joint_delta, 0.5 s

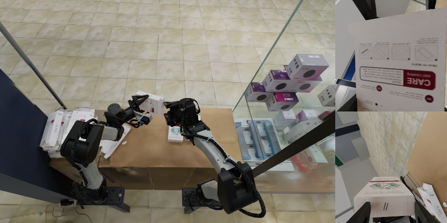R joints 22 74 49 -4 -16 98, 358 -51 205, 69 56 -47, -53 -6 -85, 57. L joints -13 104 39 66 40 72, 409 37 180, 60 -80 1, -23 -19 -96, 77. Camera -129 -47 943, 54 -1 -84, 1 -100 2

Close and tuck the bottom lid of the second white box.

R379505493504194414521 L518513539449622500498
